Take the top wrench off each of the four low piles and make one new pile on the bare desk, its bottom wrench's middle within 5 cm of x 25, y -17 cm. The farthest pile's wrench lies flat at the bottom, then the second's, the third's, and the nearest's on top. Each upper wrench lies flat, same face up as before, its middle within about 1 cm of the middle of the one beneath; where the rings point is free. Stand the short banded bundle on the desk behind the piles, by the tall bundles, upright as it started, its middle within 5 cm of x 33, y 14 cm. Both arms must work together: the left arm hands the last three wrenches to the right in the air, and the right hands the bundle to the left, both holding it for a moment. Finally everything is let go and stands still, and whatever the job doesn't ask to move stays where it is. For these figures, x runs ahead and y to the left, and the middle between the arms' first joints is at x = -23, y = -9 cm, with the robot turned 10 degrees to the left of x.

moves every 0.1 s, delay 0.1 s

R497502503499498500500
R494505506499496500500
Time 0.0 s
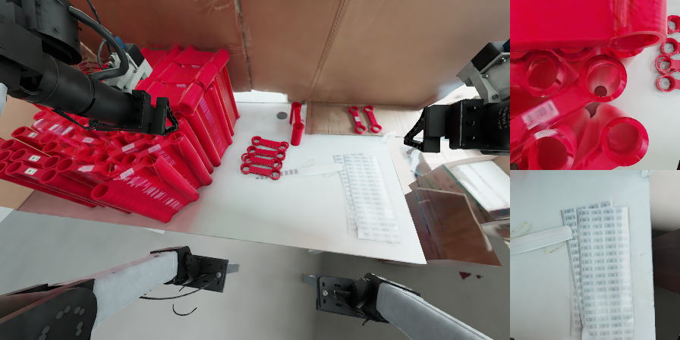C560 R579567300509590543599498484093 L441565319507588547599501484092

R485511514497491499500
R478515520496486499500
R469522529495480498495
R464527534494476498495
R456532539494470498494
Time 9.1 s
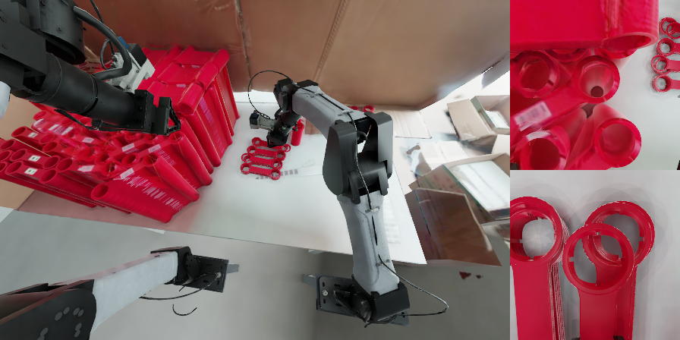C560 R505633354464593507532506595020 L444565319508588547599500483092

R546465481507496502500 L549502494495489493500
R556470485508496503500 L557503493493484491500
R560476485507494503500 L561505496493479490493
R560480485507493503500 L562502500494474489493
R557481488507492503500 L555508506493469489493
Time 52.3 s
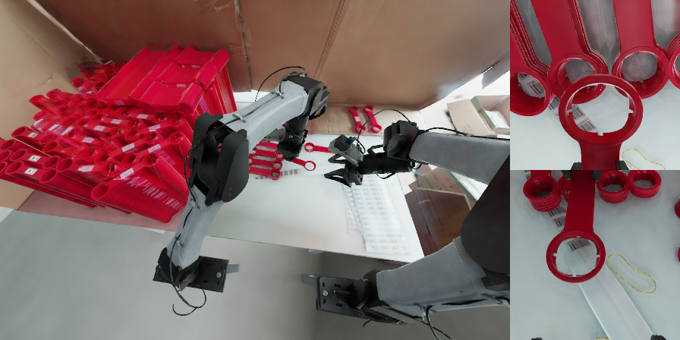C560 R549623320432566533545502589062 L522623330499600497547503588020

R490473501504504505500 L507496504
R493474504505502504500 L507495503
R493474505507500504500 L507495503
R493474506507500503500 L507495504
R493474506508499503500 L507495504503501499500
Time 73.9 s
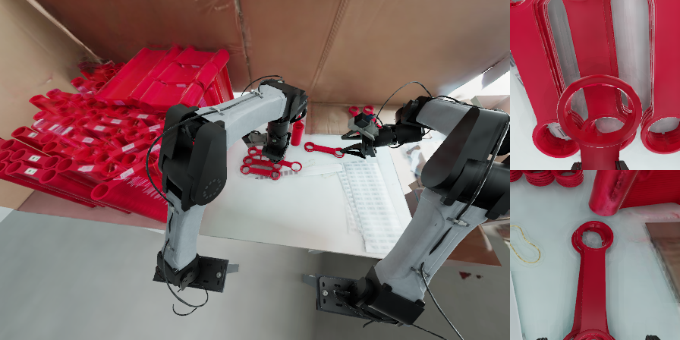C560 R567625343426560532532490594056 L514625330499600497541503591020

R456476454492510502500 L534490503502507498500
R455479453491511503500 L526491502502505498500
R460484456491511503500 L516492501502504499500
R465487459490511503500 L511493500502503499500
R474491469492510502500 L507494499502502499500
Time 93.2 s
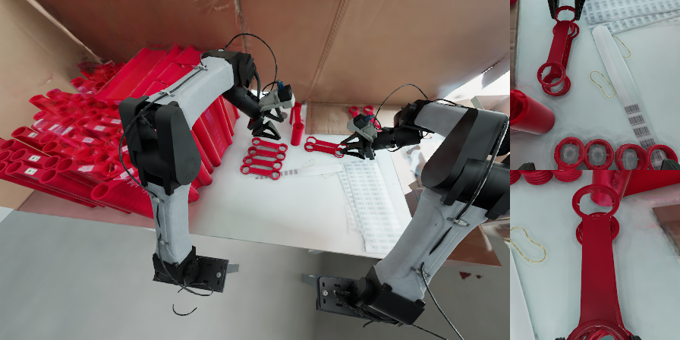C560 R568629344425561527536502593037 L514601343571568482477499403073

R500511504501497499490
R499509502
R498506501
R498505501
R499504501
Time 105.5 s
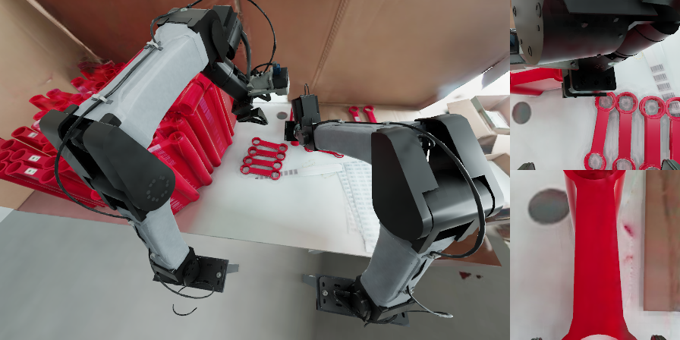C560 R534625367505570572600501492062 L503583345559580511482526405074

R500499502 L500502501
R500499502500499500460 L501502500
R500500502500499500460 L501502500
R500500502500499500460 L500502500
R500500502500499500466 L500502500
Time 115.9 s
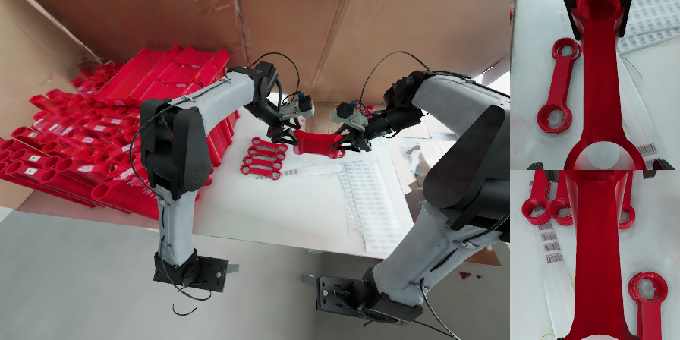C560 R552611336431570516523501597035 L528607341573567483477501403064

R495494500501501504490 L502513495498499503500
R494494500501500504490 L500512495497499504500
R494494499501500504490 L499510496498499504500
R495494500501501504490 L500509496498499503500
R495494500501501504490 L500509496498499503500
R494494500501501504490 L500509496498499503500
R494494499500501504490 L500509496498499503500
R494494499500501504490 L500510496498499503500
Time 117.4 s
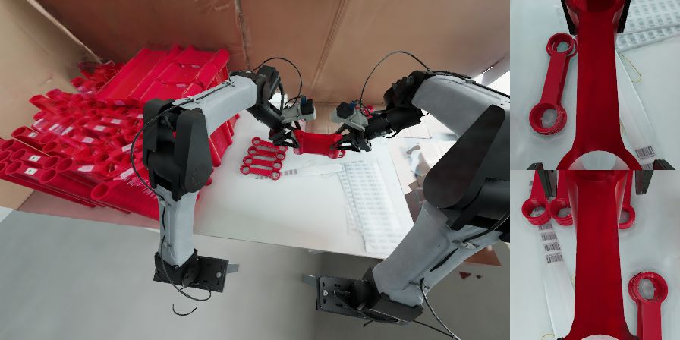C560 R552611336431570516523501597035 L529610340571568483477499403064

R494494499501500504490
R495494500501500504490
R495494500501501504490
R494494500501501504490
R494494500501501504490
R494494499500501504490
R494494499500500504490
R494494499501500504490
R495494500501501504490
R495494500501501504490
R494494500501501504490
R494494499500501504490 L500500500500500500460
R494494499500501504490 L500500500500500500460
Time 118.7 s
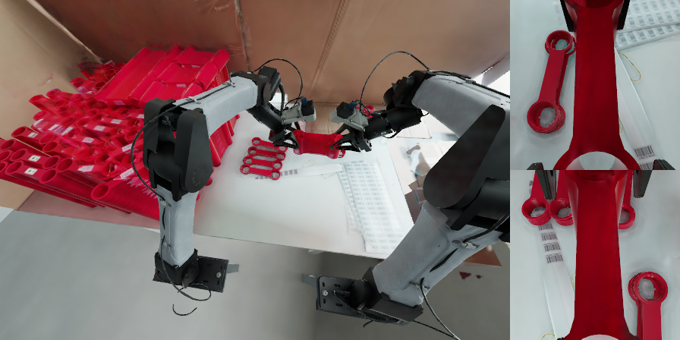C560 R552611336431570516523501597035 L529611340571568483478499403043

R494494499501500504490 L499500500500500500460
R494494500501501504490 L499500499500500500466
R494494500501501504490 L499500499500500500466
R494494499500501504490 L499500499500500500466
R494493499500501505490
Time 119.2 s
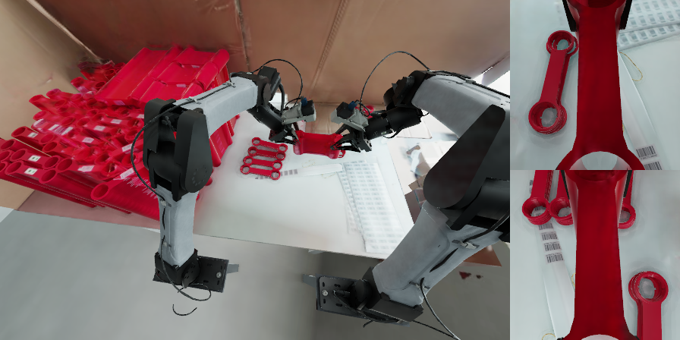C560 R552611335431570515523501597035 L529611340571568483478499403035

R494493500501501505490
R494493500501501504490
R494493500501501504490
R494493500501501505490
R494493500501501505490
R494493500501501505490
R494493500501501505490
R494493500501501505490
R494493499501501505490
R494493500501501505490
R494493500501501504490 L499498500
R494492501501501504490 L499498501
R494492500501501504490 L500498501
R494492501501501504490 L500498501
R494492501501501504490 L500498501
R495492501501501504490 L500498501
R494492501501500504490 L500497501
R494492501501501504490 L500498501
R495492502502501504490 L500498501
R495492501501501504490 L500498501
R495492501501501504490 L500498501
R495492501501500504490 L500498501
R495492501501501504490 L500498501
R495492502502501504490 L500497501
R495492502502501504514 L500498501
R495492501501501504500 L500498501
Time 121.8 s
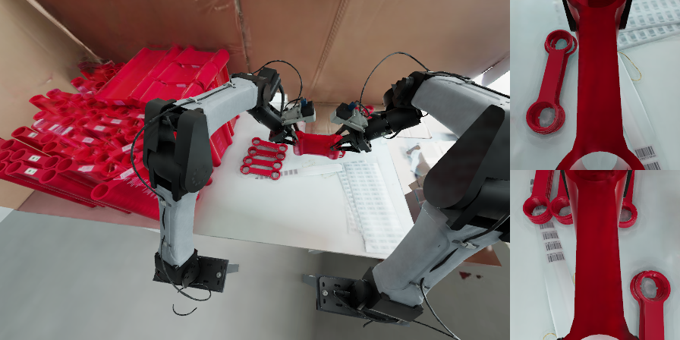C560 R552611335431570515523502597035 L529611340571568483478499403035

R494492501501500504500 L500498501
R499497499500500500489 L503492502
R502501499500500497489 L506488501501501495490
R503502498499500496494 L506488501500501495490
R503503497499500496500 L506488500500502495490
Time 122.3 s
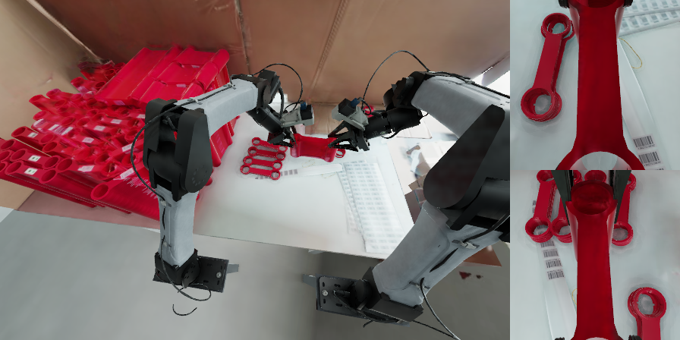C560 R550608336426565517524501597037 L527614340568572484479497402035

R503503497499500496500 L506487501501502495490
R503503497499500496500 L507487501501502494490
R503503497498500496535 L507487502501502494490
R503503497498500496535 L507487501501502494490
R509500496499500496520 L508487502502502494490
R514498495499500496500 L508487503502502494490
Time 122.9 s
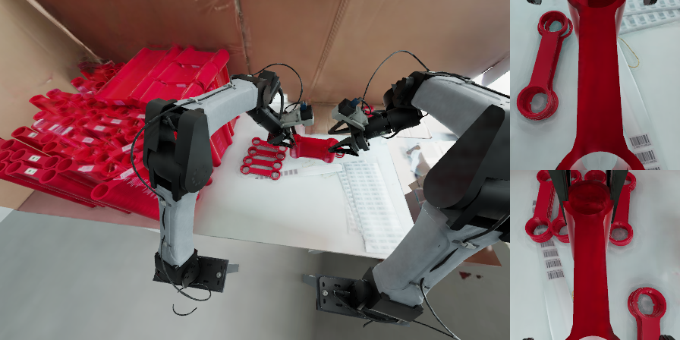C560 R550608336426565517524501597072 L527614339567572483479496402035

R526492493499500496500 L506487504502500494490
R536488493501499495500 L505486505502498494490
R541489494502498494500 L500486510502492494490
R541496494502496494500 L494482514502486495490
R532504494501495494500 L486476519502477495490
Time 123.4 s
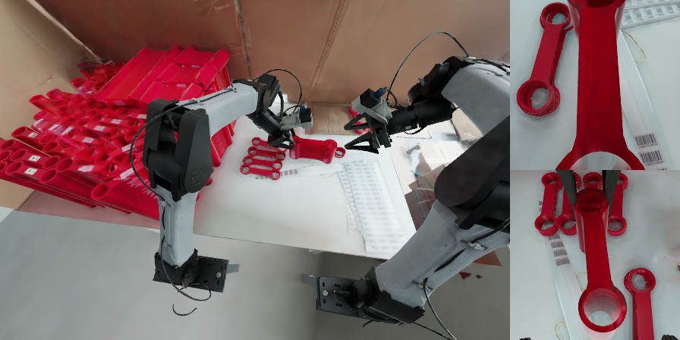C560 R560600333425564519527503596074 L526618340567573485483496402035

R524508495501495494500 L480468526503470494490
R514510496499495494500 L473467531502464494490
R509511497498496494500 L469470533500461494490
R506512497498496494500 L468475533499459495490
R506513496497497495500 L468477534499458495490
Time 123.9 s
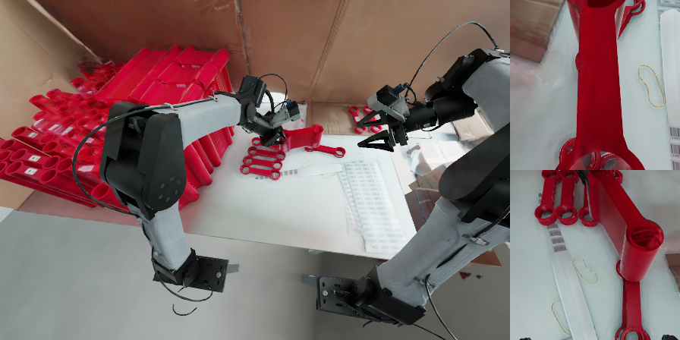C560 R566598333426564520526500597074 L517616348567573515521501402035

R506513497497497495500 L468476536500457495490
R506513497496497495500 L467474538501457495490
R506513497496497495500 L465473540503456495490
R506513496496497495500 L464473541504456495490
R505513496496497495500 L463472541505455495490
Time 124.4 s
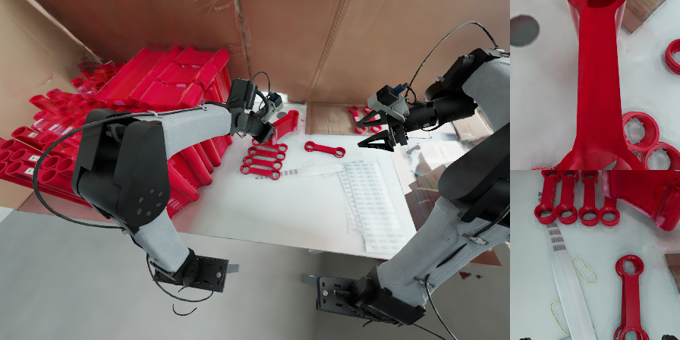C560 R566598333426564520526499597074 L505617358548575546570499428035

R505512496496497495500 L462471542506455496490
R505512496496497495500 L463472542507456496490
R505512496496497495500 L465472543509458496490
R505512496496497495500 L473475543510464495490
R505512496497497495500 L479481542510469496490
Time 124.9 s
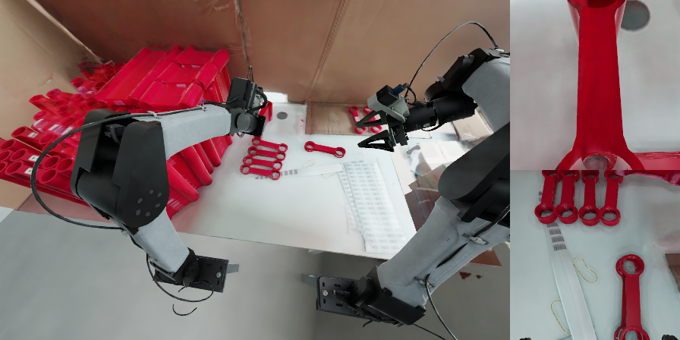C560 R567598332426564520525500597074 L493616367520575563595501469035

R504511497497498496500 L487493536509478496490
R503508498498499497500 L493498532509484497490
R502507498 L498497528509490497490
R502506499 L500496525508493497490
R502506499 L500492523507495497490
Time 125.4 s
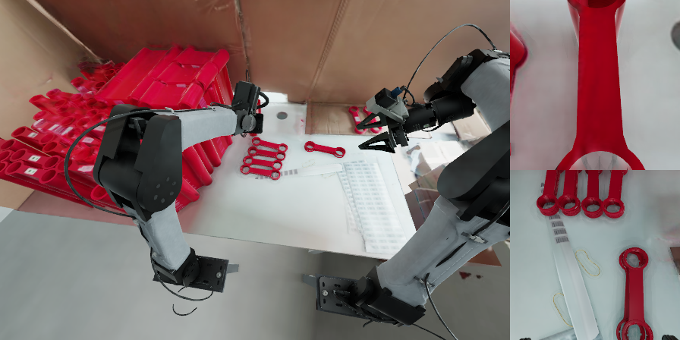C560 R567600332427566518524500597074 L490622372509573567599501485035

R502506499 L500491520507496498490
R502506499 L501487519507497498490
R502506499 L501486518507497498490
R501505499 L500485517507497498490
R501504499 L500485517507497498490
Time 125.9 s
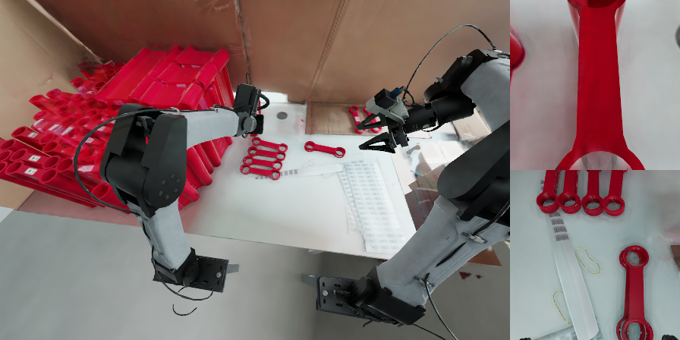C560 R568601332428567518524500597074 L490623373509573568599501486035

R500503499 L500486517506497498490
R500503499 L500486516506497498490
R500502499 L500486517506497498490
R500502499 L500486516506497498490
R499502499 L501485516506497498490
R499502499 L500485517506497498490
R499502499 L500485517506497498490
R500502499 L500485517506497498490
R499502499 L501485517506497498490
R499502499 L500485517506497498490
R499502499 L500485515506497498490
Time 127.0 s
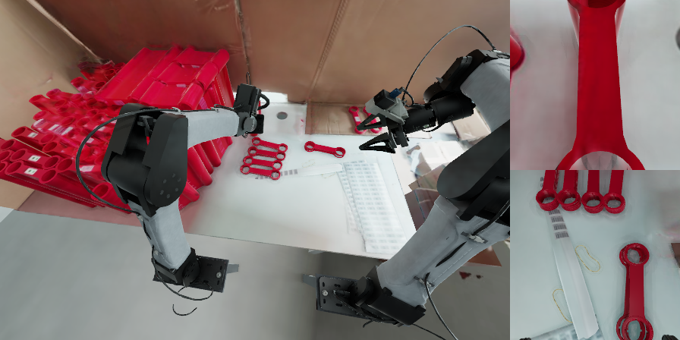C560 R568601332428568517524500597074 L490623374509573568599501486035

R499502499 L500485514506497498490
R499502499 L500485514506497498490
R499502499 L501485514506498498490
R499502499 L501485514506498498490
R500502499 L501486514506498498490
L501486514505498498490
R499502499 L500486513505498498490
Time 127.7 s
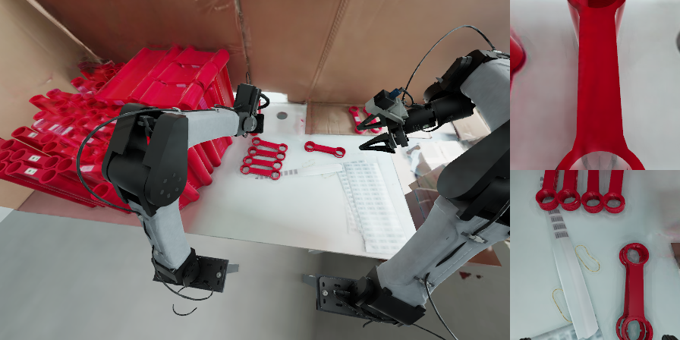C560 R568601332429568517524500597074 L490623374508572569599501487035

R499502499 L500486513505498498490
R499502499 L500486513505498498490
L500486513505498498490
L500486513505498498490
L500487512505498499490
L499490509504498499490
L498495505
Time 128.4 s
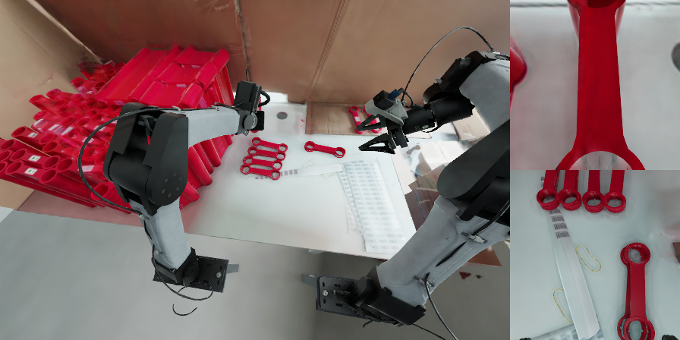C560 R568601332428568517524501597074 L491620377509570571599500488035

L498498503
L498498503
L498498503
L498501504
L500504504
L500505503
L501507502
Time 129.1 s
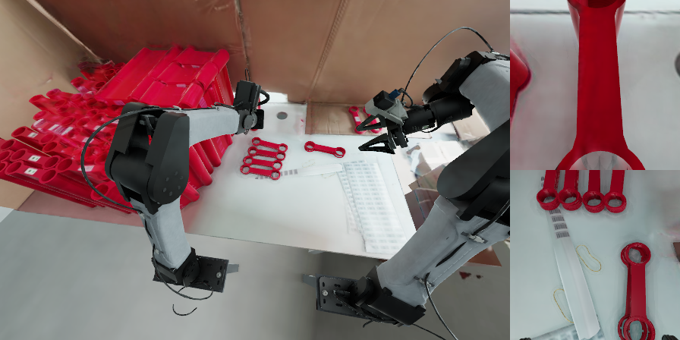C560 R568601332428568517524501597074 L490621378508569572599500489035

L501507502
L501505502
L501507501
L501507502
L501507501
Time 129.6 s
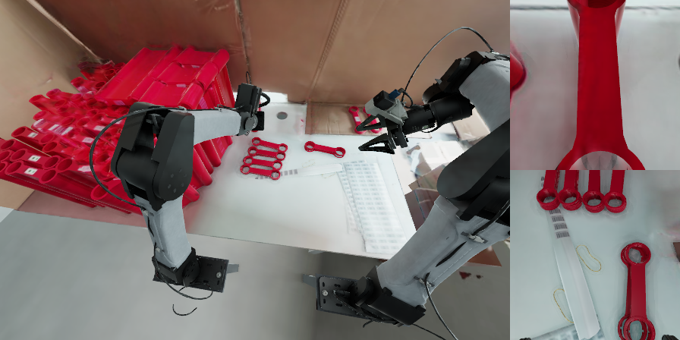C560 R568601332428568517524501597074 L491623379508569572599500489035

L501508501
L501508502
L501507501
L501509501
L501511501
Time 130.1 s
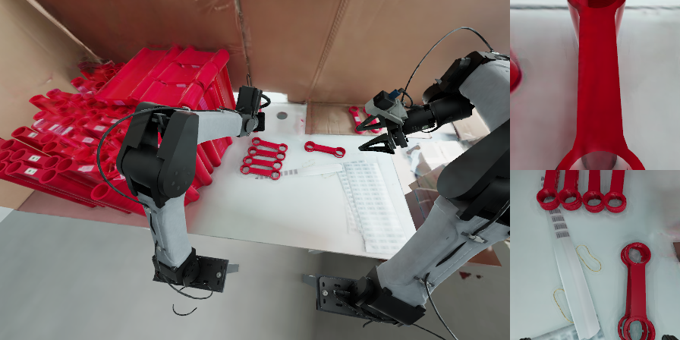C560 R568601332428568517524501597074 L491625380508568573599500489035

L501512500
L501515499
L500500500500500500490
L500500500
hold
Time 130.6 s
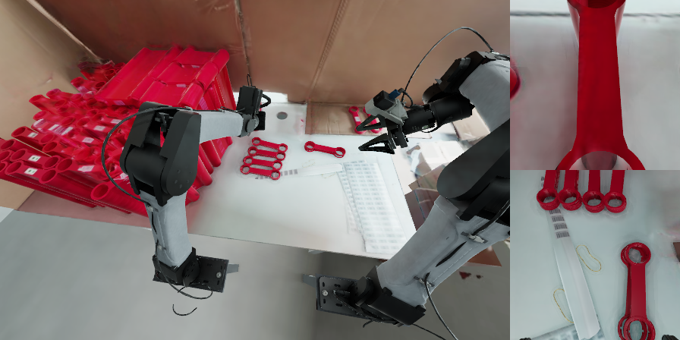C560 R568601332428568517524501597074 L492625381508566574599499489035

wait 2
L500502499
L500503499500500500514
L500503499500500500505
L500504499499500500530
L500507497498500501523
L500504496498501500513
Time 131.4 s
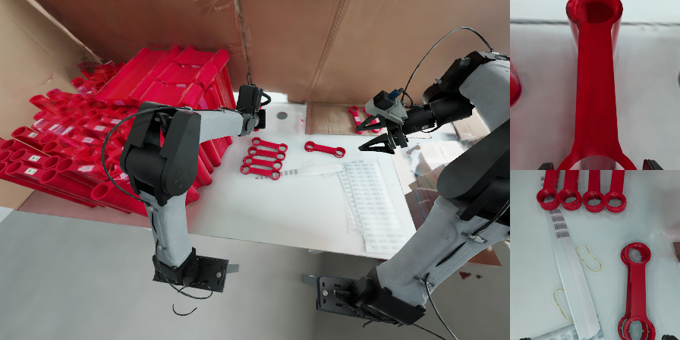C560 R568601332428568517524501597074 L492623383508564576599499490065

L499502495499501500500
L499492492
L499482489501501499500
L498472480
L497461471501501499500
L496466461498501501500
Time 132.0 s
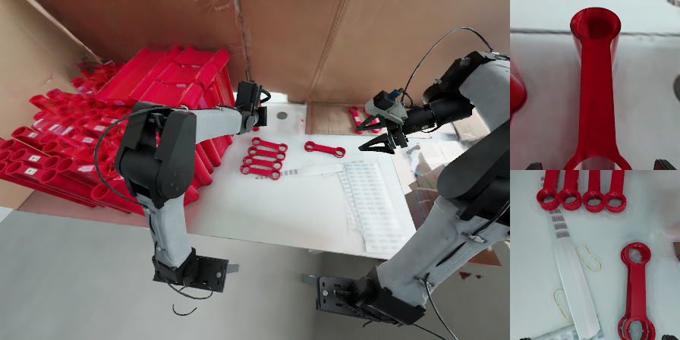C560 R568601332428568517524501597074 L491615381509563577600498491065

L496477457495501502500
L500492461494502502500
L502501467494502502500
L502507475495502502500
L502510479495502502500
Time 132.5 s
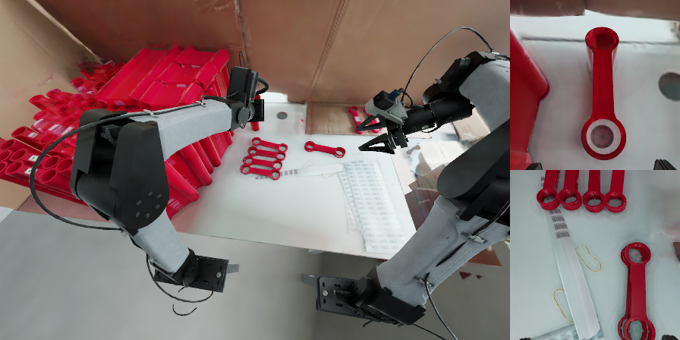C560 R568601332428568517524501597074 L489606374507563577600498492065

L502510482496502501500
L503510482496503501500
L503509482496503501500
L503508483497503501500
L503508483497503501500
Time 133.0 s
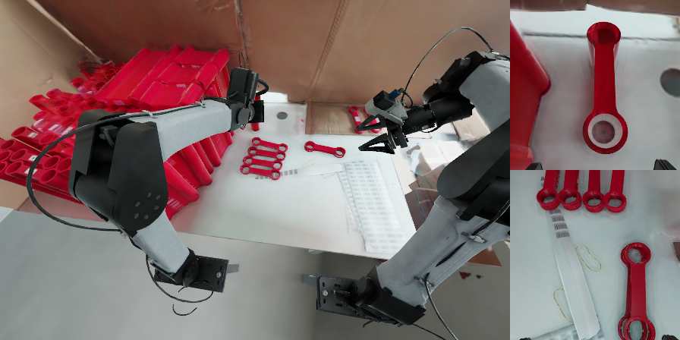C560 R568601332428568517524501597074 L489606373507564576600499492065

L503508483497503501500
L504507484497503501500
L504507484497503501500
L504505488497502501500
L503506488497502501500
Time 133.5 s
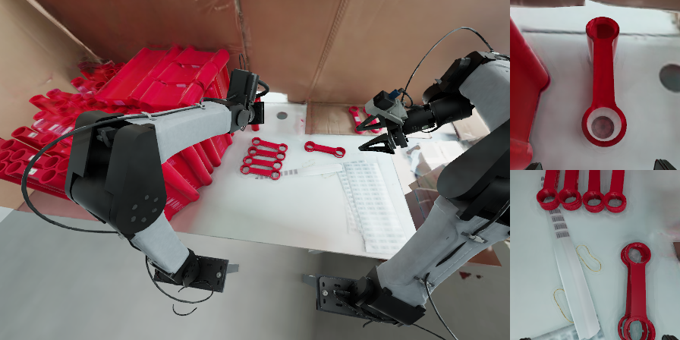C560 R568601332428568517524501597074 L489607371507565576600499492065

L503506489497502501500
L503506489498502501500
L503506489498502501500
L503506489497502501500
L502505490498502501500
L502505490
L502505490498502501500
L502505490498502501500
L502505490498502501500
L502505490498502501500
L502505490498502501500
L503504492
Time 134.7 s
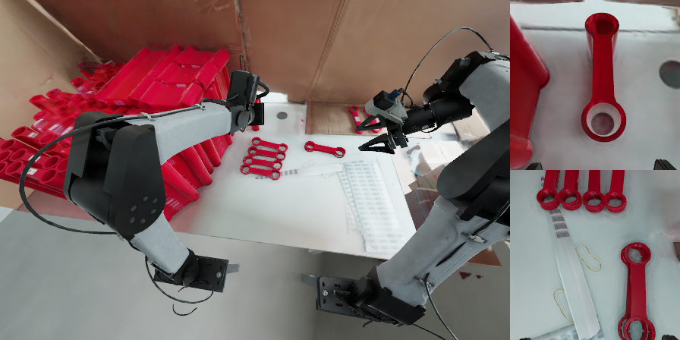C560 R568601332428568517524501597074 L489607370507565575600499491065

L502503494
L501503496
L500503497
L500502498
L501502498
R501501498498501499500 L501502498
R501502496496503498500 L501502498
R502505491490507495500 L501502498
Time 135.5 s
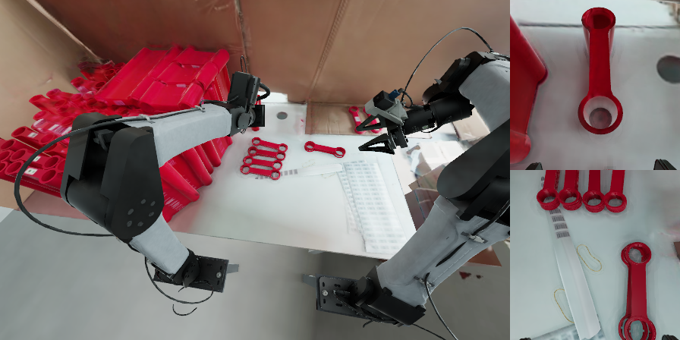C560 R568602331428568517525502597074 L489608369508566575600499490065

R503506487486511492500 L501502498
R505505481481518487500 L500502498
R506500476478523483500 L500502498
R505498473477527481495 L500502499
R505500473476530479495
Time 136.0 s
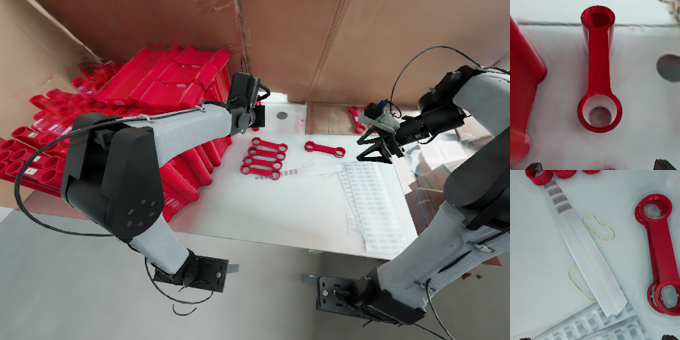C560 R570610325441580511546521586073 L489608369508566575600500490065

R507504471476533479494
R508506471476535478500
R510506471479537477500
R511506472481538475500
R511506473484539475495
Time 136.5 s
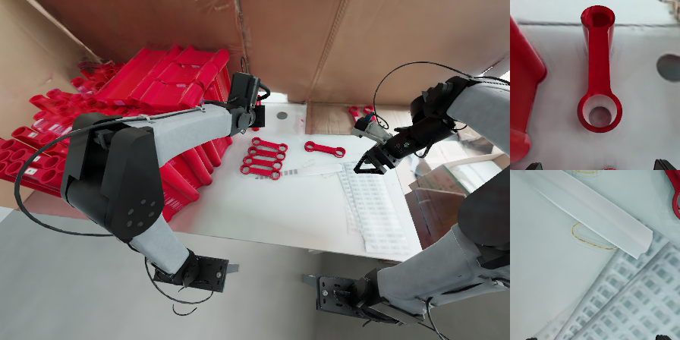C560 R572618314467594503581527552068 L489608369508566575600500490065

R512506474487539475495
R513507478491536477500
R513508483494532478500
R512509490497524482500
R510510495498518486500
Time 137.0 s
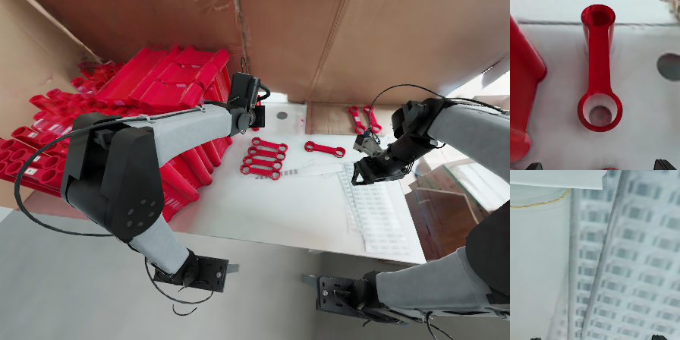C560 R575626305491600496599509512063 L489608369508566575600500490065

R509508500500511490500
R507507504501506493500
R505505504501503495500
R503505503500501497500
R502503501
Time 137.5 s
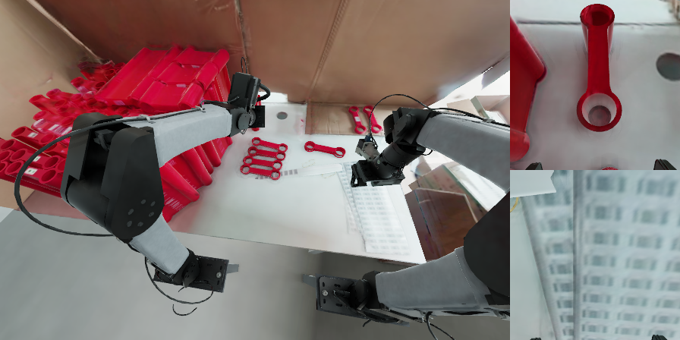C560 R577630306497600497600503502063 L490608369508566575599499490065

R502501501
R502499501
R502498501
R502498501
R502498501
R502499501
R502498501
R501498501
R501498501
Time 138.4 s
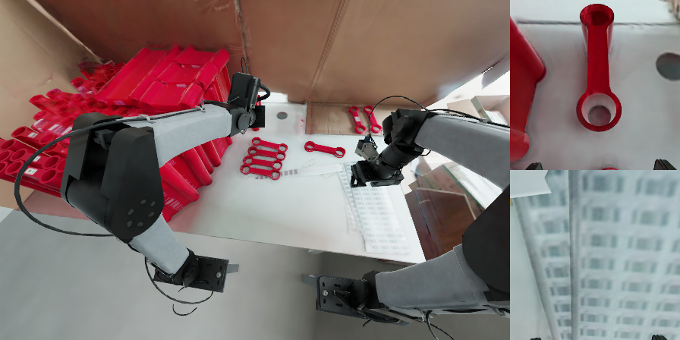C560 R577630306497600496600503502063 L490608369508566575599500490065

R501498501
hold
hold
hold
hold
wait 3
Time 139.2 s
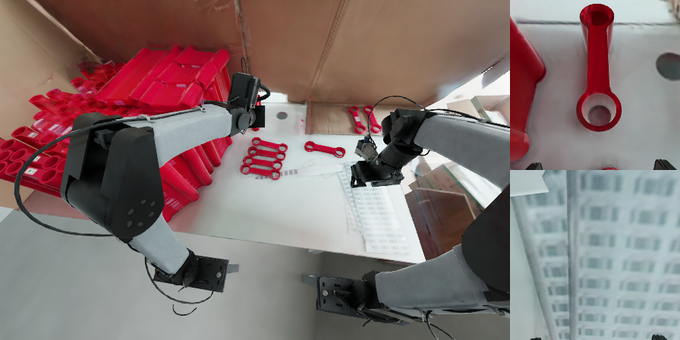C560 R577630306499600496600501503063 L490608369508566575599500490065

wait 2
R500501502
R500504503
R500507502501500499500
R500509501
R500511498
R501511499
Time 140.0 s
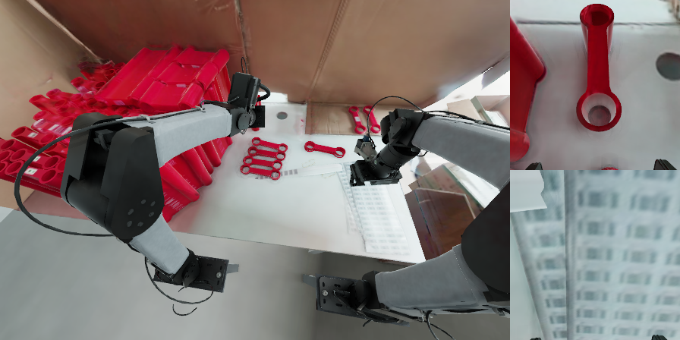C560 R578631308500600499600500503063 L490608369508566575599500490065

R500513498497500500500
R500515498497500500500
R500515498496500500500
R500515498496501500500
R500515499497501500500
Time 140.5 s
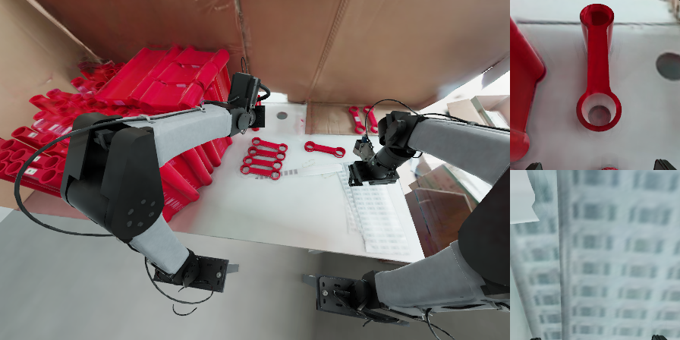C560 R578634309501600500600499503063 L490608369508566575599500490065

R500514499
R500514498
R500515497497500500500
R500513497497500500500
R499510495496500500500
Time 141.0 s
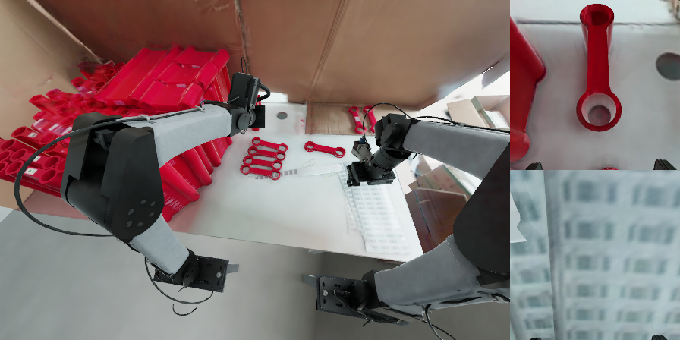C560 R578638310502600500600498502063 L490608369508566575599500490065

R499508496497500501500
R499507496
R499507496
R499507496
R499507496
R499507496
R499505497
